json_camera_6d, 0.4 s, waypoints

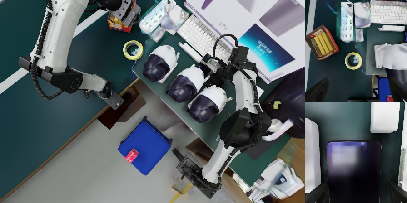R 297 -140 817, -26 -9 96, 69 -71 12, 93. L -88 -321 548, 32 -19 93, 73 67 -12, 94. Camera 803, 0 -15 -99
{"right": {"position": [0.297, -0.140, 0.817], "rotation": [-0.669, -0.699, -0.251, 0.694, -0.709, 0.125], "gripper": 0.093}, "left": {"position": [-0.088, -0.321, 0.548], "rotation": [0.600, -0.715, -0.359, 0.732, 0.672, -0.116], "gripper": 0.094}}

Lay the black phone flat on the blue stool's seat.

{"right": {"position": [0.296, -0.136, 0.823], "rotation": [-0.669, -0.700, -0.249, 0.693, -0.709, 0.132], "gripper": 0.094}, "left": {"position": [-0.088, -0.320, 0.548], "rotation": [0.600, -0.715, -0.359, 0.731, 0.672, -0.116], "gripper": 0.094}}
